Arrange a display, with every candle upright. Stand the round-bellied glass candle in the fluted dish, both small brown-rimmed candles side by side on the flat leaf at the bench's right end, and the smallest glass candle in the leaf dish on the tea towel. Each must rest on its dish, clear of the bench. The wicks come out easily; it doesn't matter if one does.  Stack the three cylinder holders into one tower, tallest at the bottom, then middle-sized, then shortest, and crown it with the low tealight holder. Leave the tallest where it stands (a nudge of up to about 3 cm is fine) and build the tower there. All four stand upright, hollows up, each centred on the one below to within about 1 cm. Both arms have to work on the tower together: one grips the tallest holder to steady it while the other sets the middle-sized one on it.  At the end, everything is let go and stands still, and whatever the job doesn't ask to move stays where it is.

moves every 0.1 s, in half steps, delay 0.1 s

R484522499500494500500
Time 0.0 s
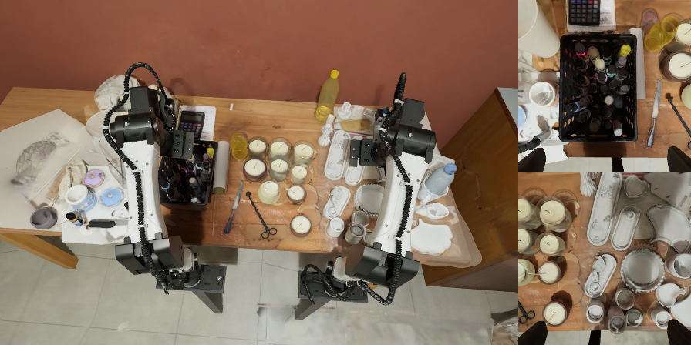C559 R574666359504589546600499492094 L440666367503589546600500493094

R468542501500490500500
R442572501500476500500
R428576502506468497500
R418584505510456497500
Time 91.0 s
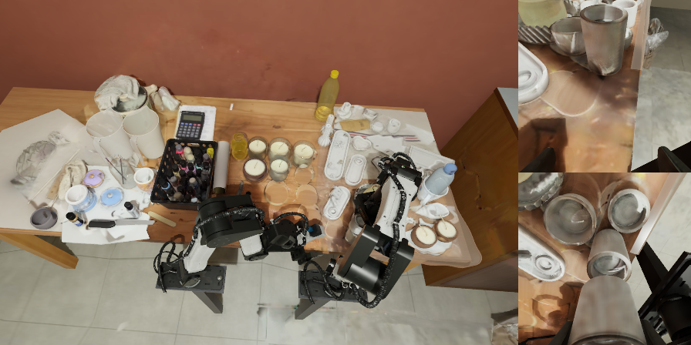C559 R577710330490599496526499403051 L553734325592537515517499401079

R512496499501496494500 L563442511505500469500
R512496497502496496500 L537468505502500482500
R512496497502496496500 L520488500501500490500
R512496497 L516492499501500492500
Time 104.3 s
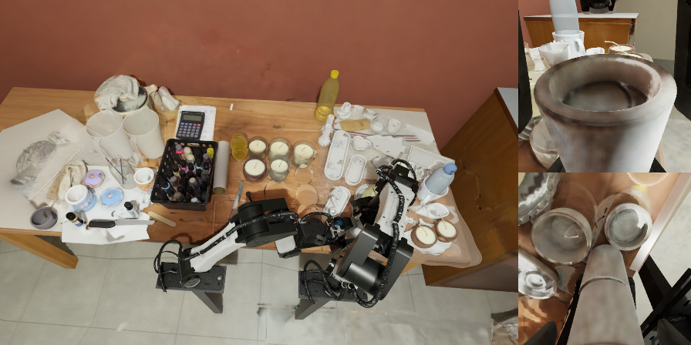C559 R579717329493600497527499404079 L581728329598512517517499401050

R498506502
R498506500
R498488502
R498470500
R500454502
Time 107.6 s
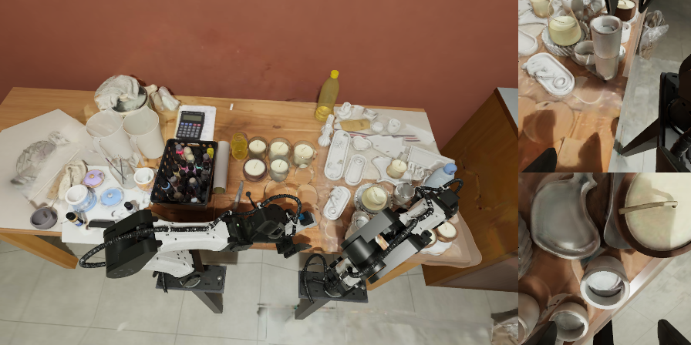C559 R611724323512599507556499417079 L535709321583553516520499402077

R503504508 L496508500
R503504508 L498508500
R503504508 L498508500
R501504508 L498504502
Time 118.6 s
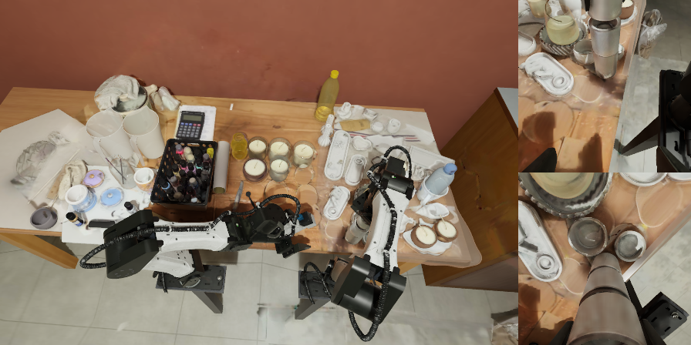C559 R580705330513599507558498419051 L534710321583553515518499402077

R496510496
R496506500
hold
hold
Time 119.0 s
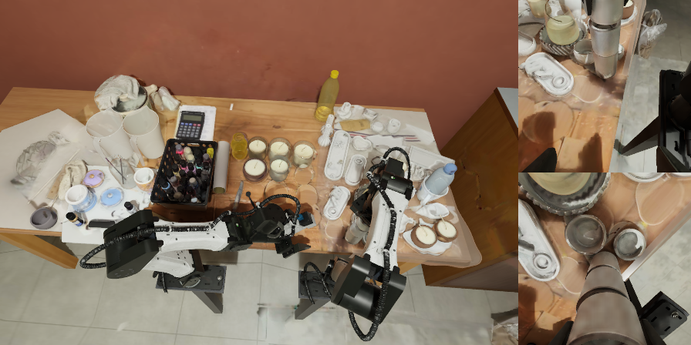C559 R579706329513599507558498419051 L534710321583553515518499402077

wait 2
R498508500
R498512500
R498514500
R498512502
R498508502
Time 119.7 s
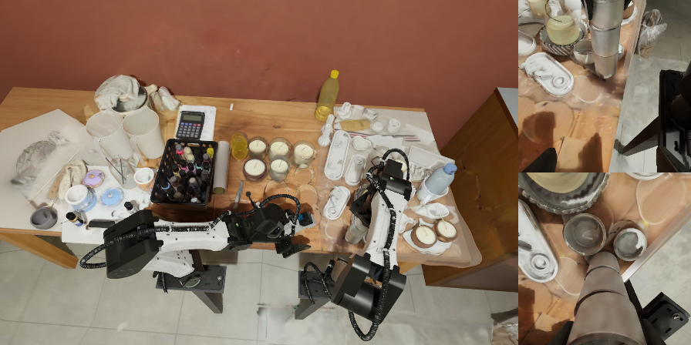C559 R579708329513599506558498419051 L534710321583553515518499402077

R498506502
R498506502500498502529
R498506502500498502529
R498506502500498502517
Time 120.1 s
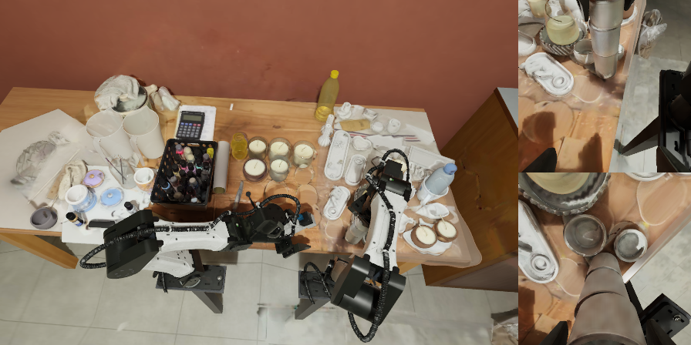C559 R579708329513599507558498419078 L534710321583553515518499402077

R498504500
R498504500
R496504500
R496486498
R494466499
R494448499
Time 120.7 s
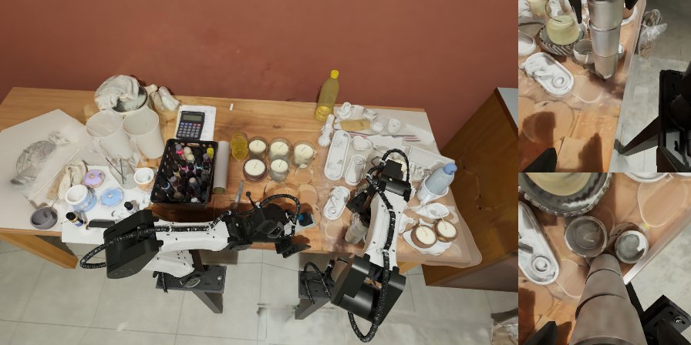C559 R580708329513599508558498419078 L534710321583553515518499402077

R494434499
R497426488495508507500
R498422480491516511500
R524438474492532519500
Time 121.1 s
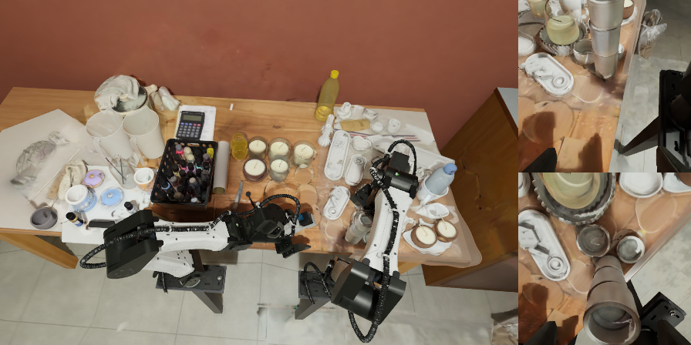C559 R581696331515598512557501418078 L534710321583553515518499402077

R547460464494544523500
R561510461489560535500
R559544467488566543500
R544576480492572547505
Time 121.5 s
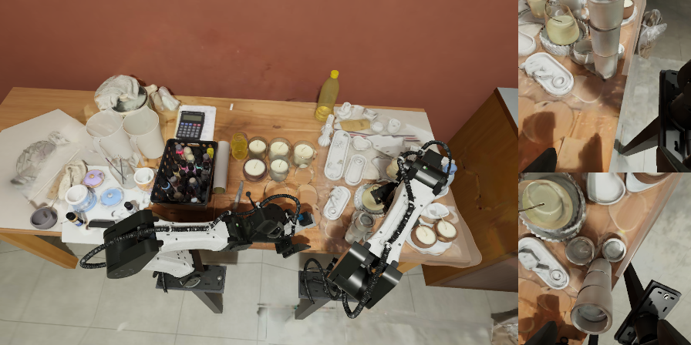C559 R592694326506600505528503404078 L534710321583553515518499402077

R531590491496576545505
R516608499500580540500
R511618507501584538500
R505618512503576532500
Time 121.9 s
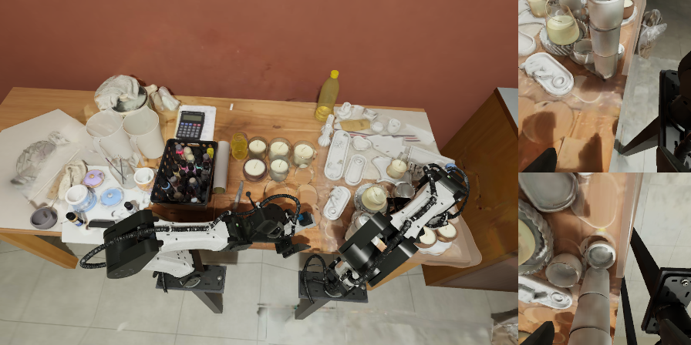C559 R596710323486599502487500401083 L534710321583553515518499402077

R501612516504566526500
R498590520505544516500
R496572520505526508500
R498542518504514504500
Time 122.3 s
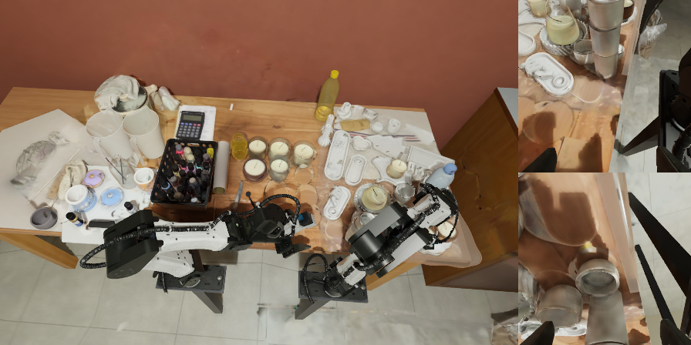C559 R595725323479598507462498407083 L534710321583553515518499402077

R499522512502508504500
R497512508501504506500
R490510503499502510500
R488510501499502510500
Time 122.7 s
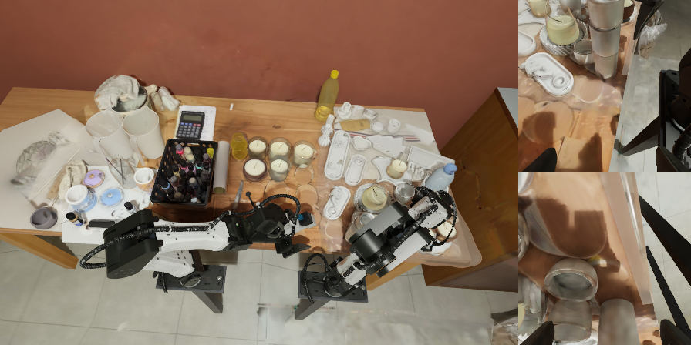C559 R597727325482598509459501409083 L534710321583553515518499402077

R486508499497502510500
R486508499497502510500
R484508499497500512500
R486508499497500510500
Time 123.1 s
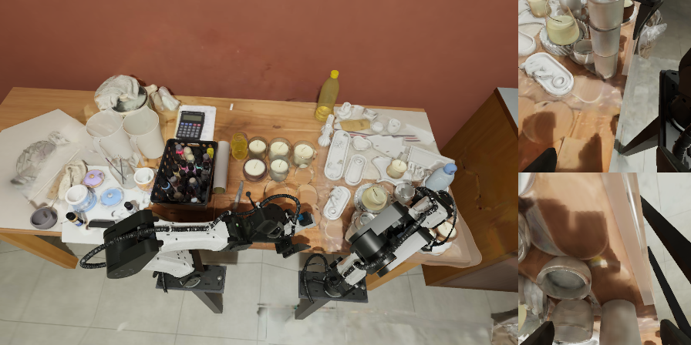C559 R597727325482598509459501409083 L534710321583553515518499402077

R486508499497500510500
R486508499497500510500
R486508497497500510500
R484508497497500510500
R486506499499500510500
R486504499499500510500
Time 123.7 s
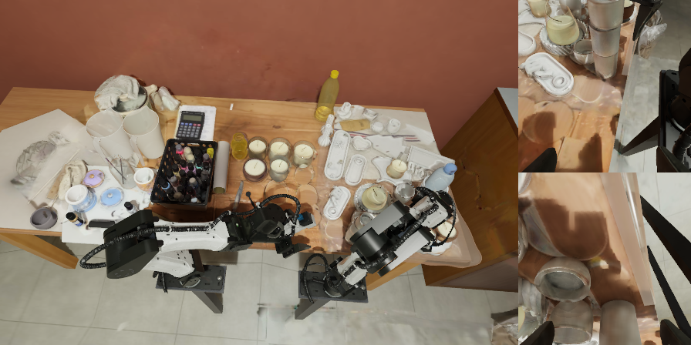C559 R597728325481598509459501409083 L534710321583553515518499402077

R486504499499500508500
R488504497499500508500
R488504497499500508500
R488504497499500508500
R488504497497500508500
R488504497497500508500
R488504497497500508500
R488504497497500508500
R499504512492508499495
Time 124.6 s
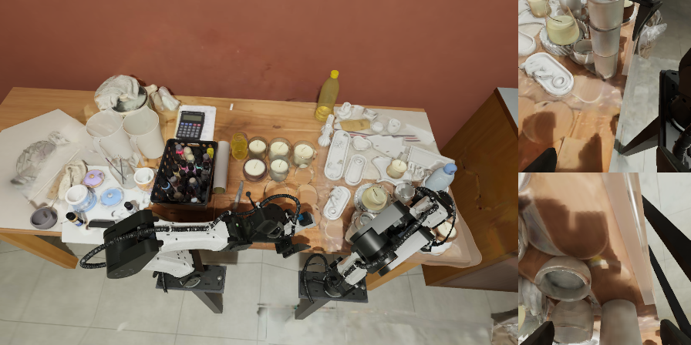C559 R597728325481598509459501409083 L534710321583553515518499402077

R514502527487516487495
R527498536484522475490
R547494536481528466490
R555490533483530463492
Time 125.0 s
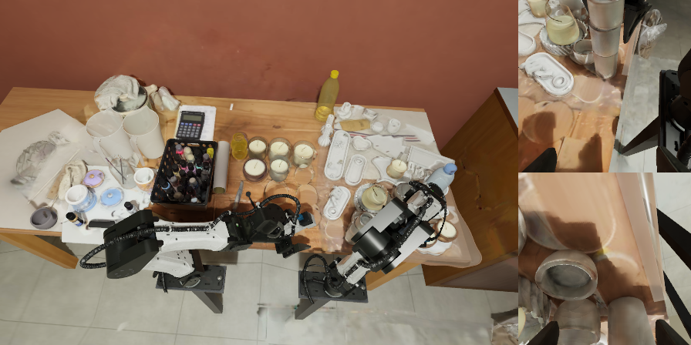C559 R595729330485599504454497411071 L534710321583553515518499402077

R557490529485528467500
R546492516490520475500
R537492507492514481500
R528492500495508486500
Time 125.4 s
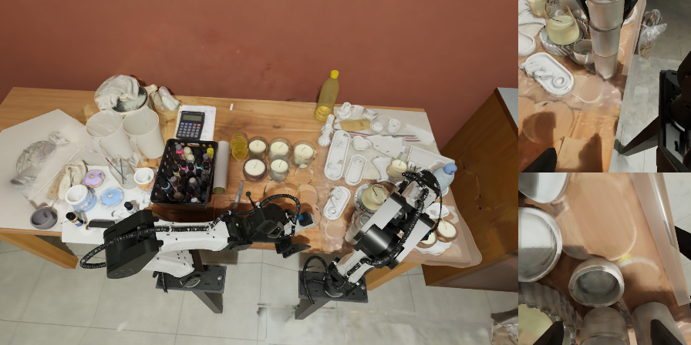C559 R599729334495600500445497416068 L534710321583553515518499402077

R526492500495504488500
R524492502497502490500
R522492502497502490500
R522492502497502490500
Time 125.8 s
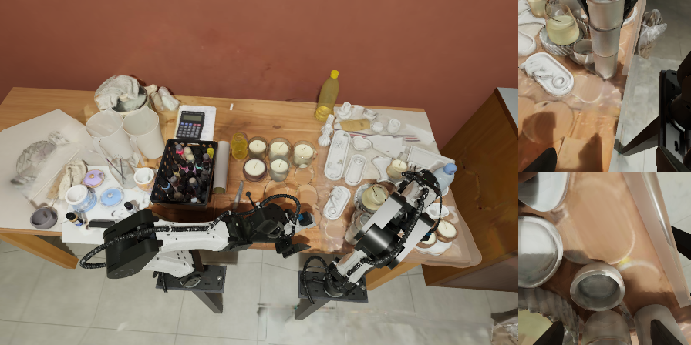C559 R600729333496600499444496417068 L534710321583553515518499402077

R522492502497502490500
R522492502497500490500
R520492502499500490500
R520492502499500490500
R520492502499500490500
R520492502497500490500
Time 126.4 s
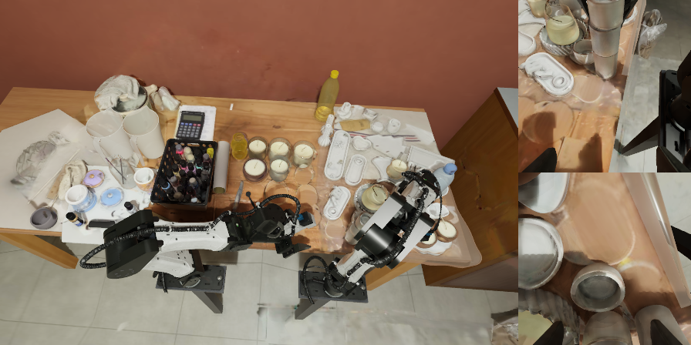C559 R600729333496600499444497418068 L534710321583553515518499402077

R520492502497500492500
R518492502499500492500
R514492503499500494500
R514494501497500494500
